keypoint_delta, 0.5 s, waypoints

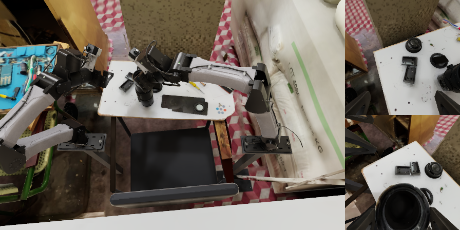R -134 694 500, -57 69 44, 61 -1 80, 72. L -308 710 540, 34 65 68, 89 0 -45, 91. Camera 908, -2 90 43, 100 2 0

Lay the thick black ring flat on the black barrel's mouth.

R499504499525498535475499469 L500500500504500498496500502
